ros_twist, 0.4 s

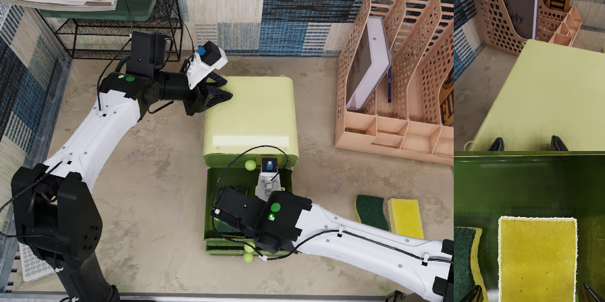R 216 -37 127, 44 -9 -90, -6 -100 7, 77. L 454 61 239, 26 -86 -43, -96 -29 2, 35. Camera 10 40 858, 43 2 -90, 2 -100 -1

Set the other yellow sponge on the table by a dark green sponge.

right_twist: {linear: {x: -0.001, y: 0.000, z: -0.028}, angular: {x: 0.01, y: 0.00, z: 0.00}}
right_gripper: {position: 0.078}
left_twist: {linear: {x: 0.000, y: 0.000, z: 0.000}, angular: {x: 0.00, y: 0.00, z: 0.00}}
left_gripper: {position: 0.036}
